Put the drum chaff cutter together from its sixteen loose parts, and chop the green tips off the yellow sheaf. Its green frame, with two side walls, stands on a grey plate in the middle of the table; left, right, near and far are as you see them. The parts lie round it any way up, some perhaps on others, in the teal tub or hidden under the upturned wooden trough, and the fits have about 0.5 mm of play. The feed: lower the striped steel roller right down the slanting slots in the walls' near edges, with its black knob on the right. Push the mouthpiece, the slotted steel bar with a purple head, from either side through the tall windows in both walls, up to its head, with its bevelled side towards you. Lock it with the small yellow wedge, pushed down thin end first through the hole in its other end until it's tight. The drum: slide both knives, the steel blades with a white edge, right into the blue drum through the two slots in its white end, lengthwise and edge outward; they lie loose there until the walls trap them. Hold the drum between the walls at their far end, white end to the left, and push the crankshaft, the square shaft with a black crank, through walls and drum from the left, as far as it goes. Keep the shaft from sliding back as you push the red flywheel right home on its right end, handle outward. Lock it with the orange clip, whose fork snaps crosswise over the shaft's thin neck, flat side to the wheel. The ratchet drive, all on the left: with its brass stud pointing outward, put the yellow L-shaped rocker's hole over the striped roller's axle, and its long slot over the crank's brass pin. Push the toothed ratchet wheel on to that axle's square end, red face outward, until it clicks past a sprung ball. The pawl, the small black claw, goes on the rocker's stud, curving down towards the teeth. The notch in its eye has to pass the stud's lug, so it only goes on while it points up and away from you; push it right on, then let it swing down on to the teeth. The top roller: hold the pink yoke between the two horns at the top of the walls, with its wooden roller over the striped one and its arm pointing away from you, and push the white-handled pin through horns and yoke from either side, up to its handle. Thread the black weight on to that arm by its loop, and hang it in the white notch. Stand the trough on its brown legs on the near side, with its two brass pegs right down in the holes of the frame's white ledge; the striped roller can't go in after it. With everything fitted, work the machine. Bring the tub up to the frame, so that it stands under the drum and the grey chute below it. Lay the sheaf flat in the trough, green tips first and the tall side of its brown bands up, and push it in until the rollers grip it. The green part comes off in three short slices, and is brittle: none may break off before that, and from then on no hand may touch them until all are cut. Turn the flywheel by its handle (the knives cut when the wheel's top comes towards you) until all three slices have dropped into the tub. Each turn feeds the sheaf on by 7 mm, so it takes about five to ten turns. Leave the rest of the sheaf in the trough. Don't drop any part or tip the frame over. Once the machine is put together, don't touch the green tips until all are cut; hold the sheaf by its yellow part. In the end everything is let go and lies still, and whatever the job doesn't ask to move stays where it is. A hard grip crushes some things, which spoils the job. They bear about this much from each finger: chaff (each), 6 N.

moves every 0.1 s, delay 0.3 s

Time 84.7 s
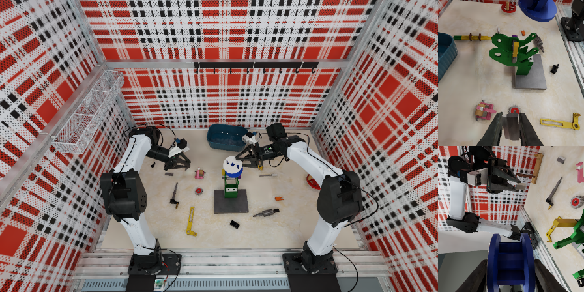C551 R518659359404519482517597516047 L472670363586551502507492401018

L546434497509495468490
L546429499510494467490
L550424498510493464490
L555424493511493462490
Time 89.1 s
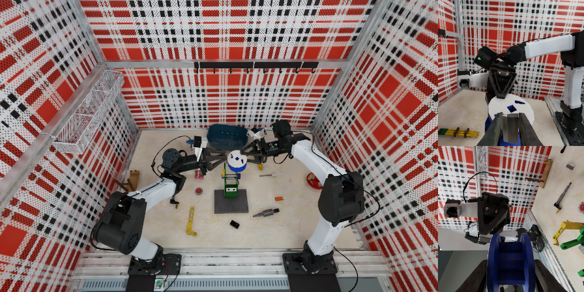C551 R522653362402511484509598516047 L507644356598484514512489401017

R486522490499499491490 L509438493522495490490
R485522490499499491490 L508438494522495490490
R484522489499498491490 L500500500500500500490
R484523489499498491490 L500500500
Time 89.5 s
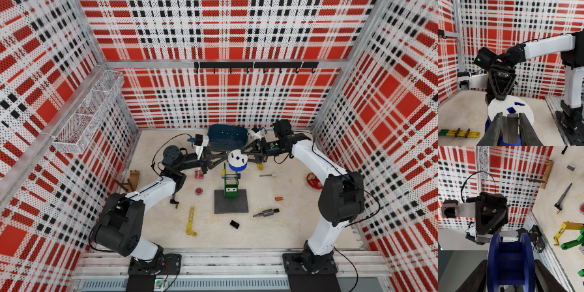C551 R522653362402510484508598516047 L508642356598486514512490401018

R483522489500498491490 L500499499
R486518489500498493490 L501491499503500498490
R487516489500497495490 L501488498505500498490
R487515489499497495490 L500487498506500497490
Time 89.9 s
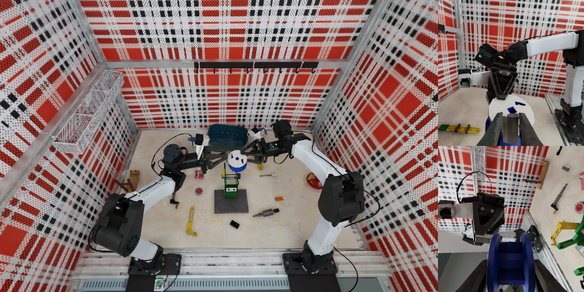C551 R522655362402515485512598516047 L507645357598489514513486402018

R487514489499497496490 L500486498506500497490
R488513489499497496490 L500485498507499497490
R488513490500497496490 L501485499507499496490
R489513490499497496490 L501484499507498496490
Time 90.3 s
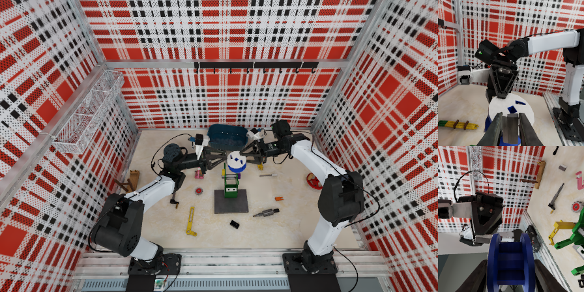C551 R521655362402516485513598516047 L507646357599490514512485402018

R489512490500497497490 L501484499507498496490
R489512490500497497490 L501484499508498496490
R489512490500497497490 L501483499508498496490
R489512491500497497490 L501483499508498496490
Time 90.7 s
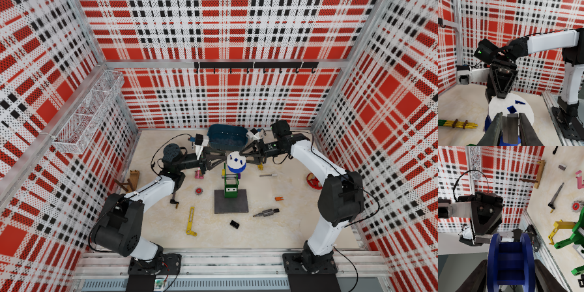C551 R521656362402516485514598516047 L507646357599490513512484402018

R489512491500497497490 L502481500508498495490
R489512491500497497490 L503479501509498495490
R489512490500497497490 L505475501511498493490
R489512491500497497490 L508472502513498492490
R489512491500497497490 L510468503515498491490
R489512490500497497490 L511465502516498490490
R488511490500497497490 L512463502517498490490
R487511489500496497490 L512461501517498490490
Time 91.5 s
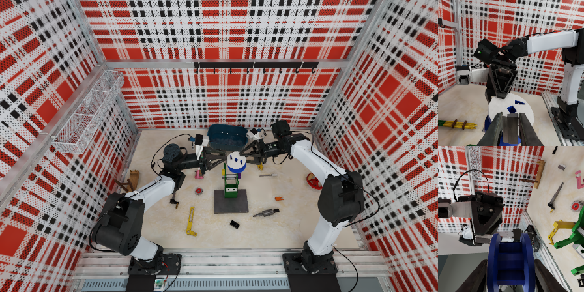C551 R521656362402517486514598516047 L507646357599489513511485402018

R486511488499496497490 L511461500516497490490
R485511487499496497490 L510461499516497491490
R485511486499496497490 L510461499516497491490
R485511486499496497490 L510461499516497491490
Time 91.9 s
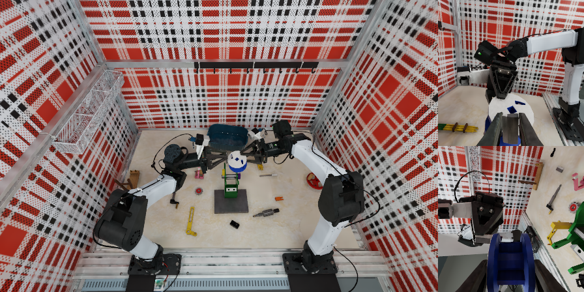C551 R522656363402517487515598516047 L508646358599488512510486401018

R485511486499495497490 L510461499515497491490
R485512486499495497490 L510461499515497491490
R485512486499496497490 L510462499515497491490
R484512486499496497490 L510462499515497491490
R484512486499496497490 L512462501514498487490
R484512487499496497490 L514461503513499484490
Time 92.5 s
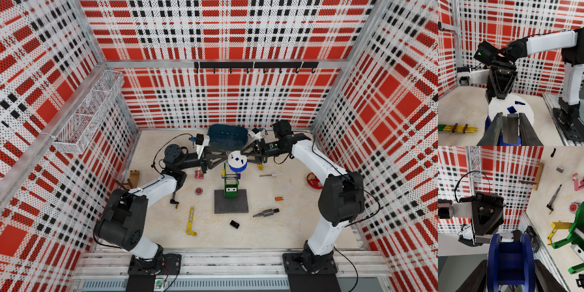C551 R522656363402516487514598516047 L508646358599488512510486401018

R484512486499496496490 L515461503513499483490
R483511484499495497490 L514461500513498485490
R481510482499494497490 L512460497513497487490
R481510481499494497490 L511460497513496488490
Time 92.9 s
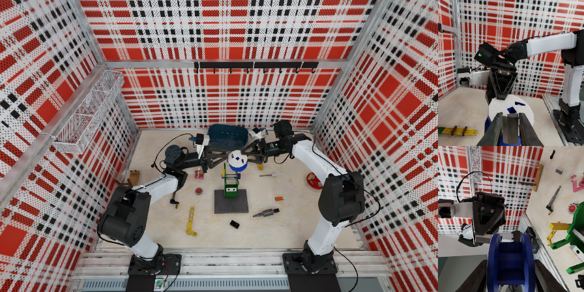C551 R523656364402517488515598516047 L509647359598484510508486401018

R481511482499494497490 L511461497513496489490
R481511482499494496490 L510461498513496489490
R481511482499494496490 L510462498513496489490
R481511482499494496490 L510462498513496489490
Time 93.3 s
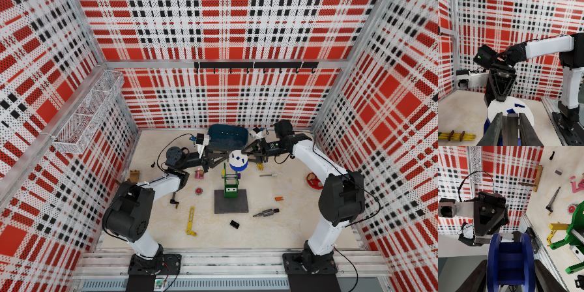C551 R523656364402516488514598516047 L509646359598482509507486401018

R481512483499494496490 L510462499513496489490
R481512483499494496490 L512459499514495488490
R481512483499494496490 L513457499514495487490
R481512483499495496490 L514455500515495487490
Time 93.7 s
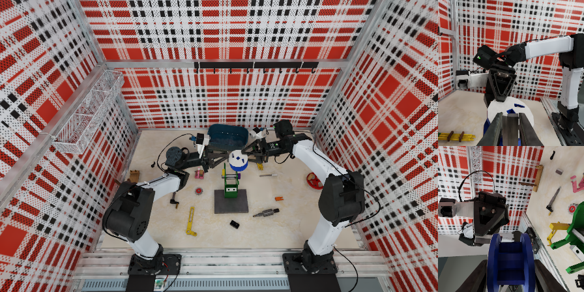C551 R523656364402516488514598516047 L509646359598482509507486401018

R480513483499495496490 L515452501516494486490
R480513484499495496490 L515450501516494485490
R481513483499495496490 L515450501516493485490
R483511484499495497490 L511456501514494486490
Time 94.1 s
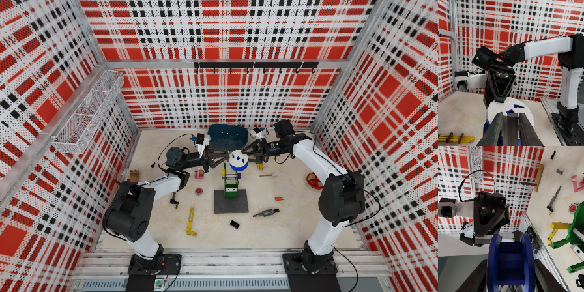C551 R523655364402515488513598516047 L510645359598481509506487401018

R495509493498498498490 L499467510511491488490
R502507499 L495473516509491490490
R502504500 L496476515509492491490
R502503500 L495477513509492492490
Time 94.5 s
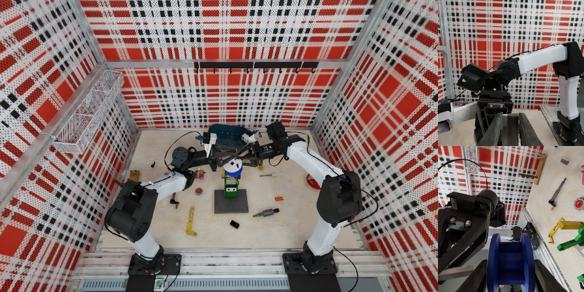C551 R517658359403518482515597517047 L517638356596474505503494400018

R502502500 L494478511508492492490
R501502500 L494477510508493492490
L494477510508493492490
L494477510508493492490
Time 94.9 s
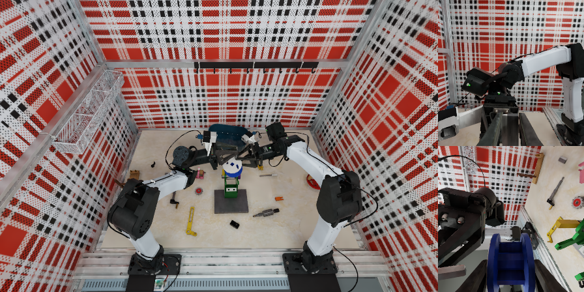C551 R517659359404519482516597516047 L517637357596473505504495400018

L494477509508493492490
L494480508507493493490
L495486506505495495490
L497493504503497497490
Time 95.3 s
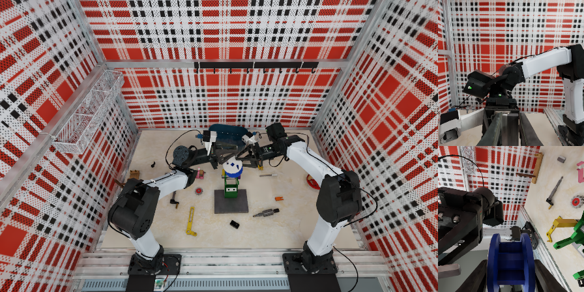C551 R517659359404519482516597516047 L517634358595470507506498400018

L498497502
L499500502
hold
L499502501
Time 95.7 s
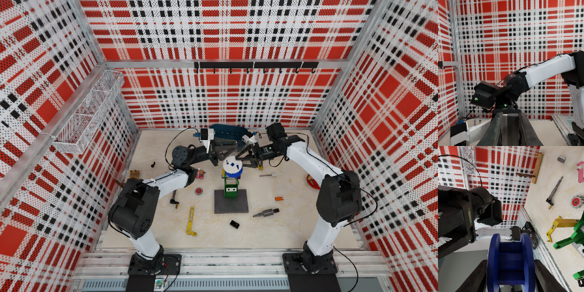C551 R517659359404519482516597516047 L516631359594466509510501400018

L499502501
hold
hold
hold
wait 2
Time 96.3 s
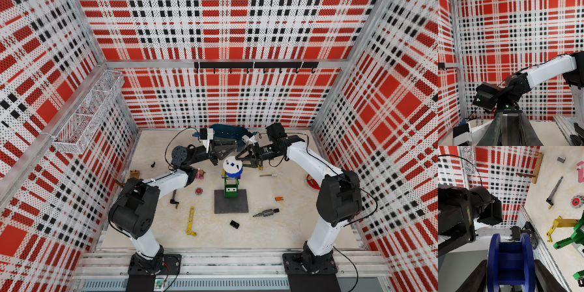C551 R517659359404519482516597516047 L516631359594466509510502401018

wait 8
L500503500499500501490
L499506500498500502490
L498509500497500502490
L497510500497500502490
L497512499496501503490
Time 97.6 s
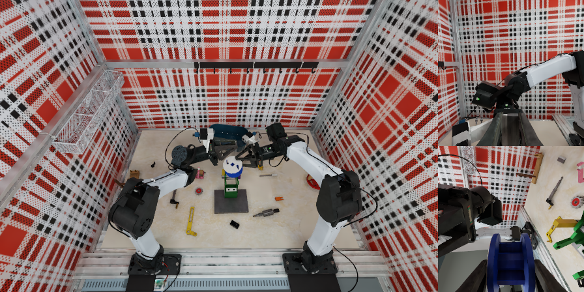C551 R517659359404519482516597516047 L516632360594467509510501400018

L497514499496501503490
L497515498495501503490
L497515498495501503490
L497515498495501503490
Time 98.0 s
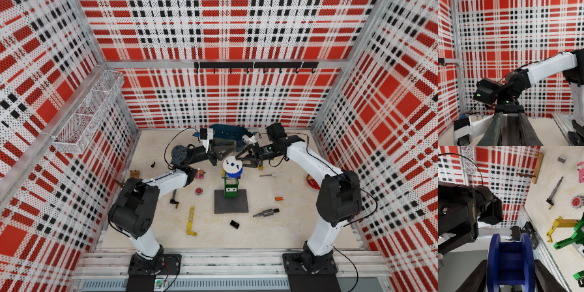C551 R517659359404519482516597516047 L515634360595469509509499400018

L497513497495501503490
L497513497495501503490
L497513497495502503490
L496512497496502503490
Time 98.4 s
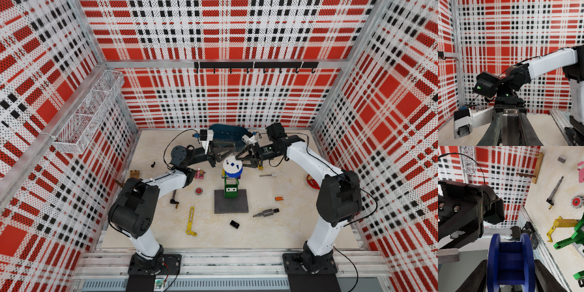C551 R517659359404519482516597516047 L514637361595472510509496400018

L496512497496501503490
L497512496495501503490
L497511495496500501490
L495508493
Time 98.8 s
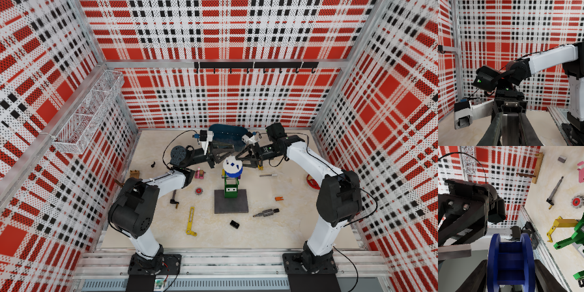C551 R517659359404519482516597516047 L514641361596475510508493401018

L494506492499499498490
L493503491500498497490
L493501490501498497490
L492501491500498497490
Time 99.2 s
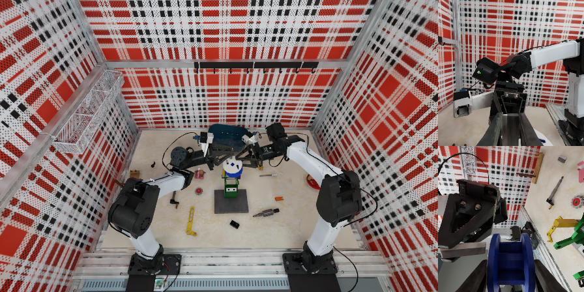C551 R517659359404519482516597516047 L513644361597477511509489401018

L492502491500498497490
R500497500 L492502490499498497490
R501497500 L492504490499498497490
R501497500 L492505490498498497490
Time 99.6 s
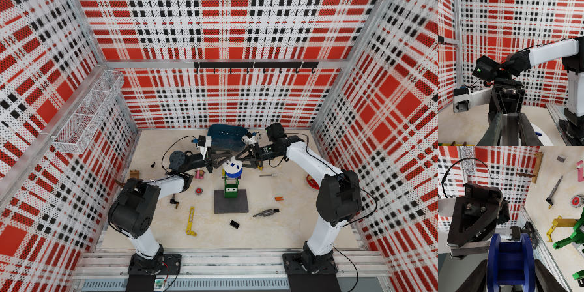C551 R517660359404519482517597515047 L511646359596475512510490401018

R500497500 L493504494499498498490
R500496500 L494504497501498499490
R500496500 L496504499504498500490
R500496500 L497504499507498501490
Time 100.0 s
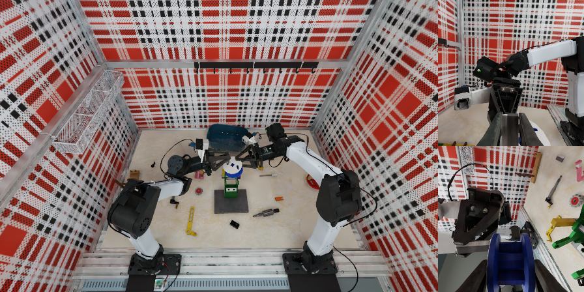C551 R517660359404520482517597514047 L510646358595472514512491401018

R500496500 L499505496511497502490
R500497500 L501506493514497502490
R500497500 L502508492514497502490
R500497500 L502510491513498502490
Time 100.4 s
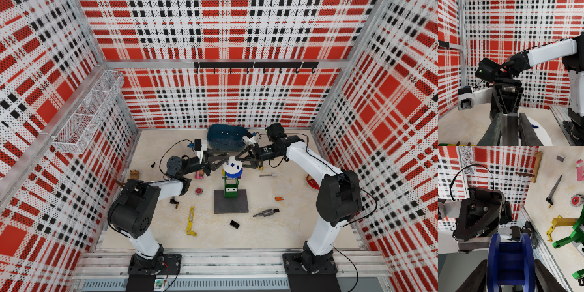C551 R517660359404519481517598514047 L509646358595472514514498401018

R500497500 L502511492509499502490
R500497500 L502512494505499502490
R500497500 L503511495
R500498500 L503511496
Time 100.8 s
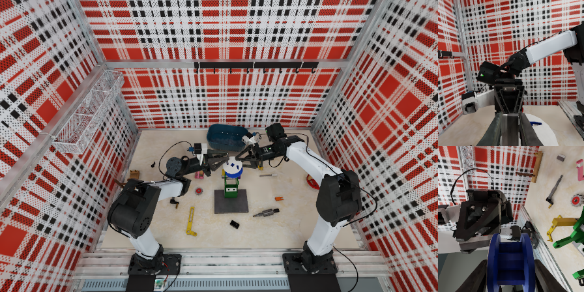C551 R517660359404519481517598514047 L509646357595471513517509402018

R500497500 L503511496
R500498500 L503511496497501501490
R500498500 L503511496497501501490
R500498500 L503511497496501501490
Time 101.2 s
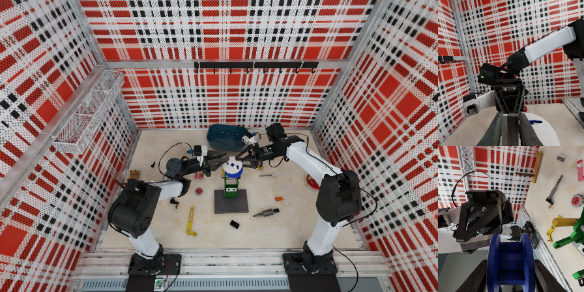C551 R517660359404519481516598515047 L509647357595471513518514403018

R500498500 L503510498496501502490
R500497500 L503509499496502502490
R500497499 L503508499496502502490
R500496499 L502507499497502502490
